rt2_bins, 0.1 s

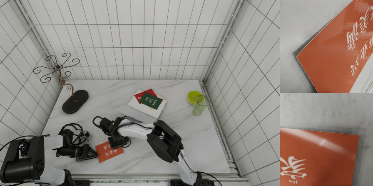R 210 72 15, 0 10 -100, 43 -90 -9, 31. L 157 197 14, 2 -79 -61, 5 -61 79, 7. Camera -116 -53 876, 65 0 -76, 0 -100 0

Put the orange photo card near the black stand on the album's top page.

0 127 128 130 136 120 121 168 128 128 128 128 128 128 232
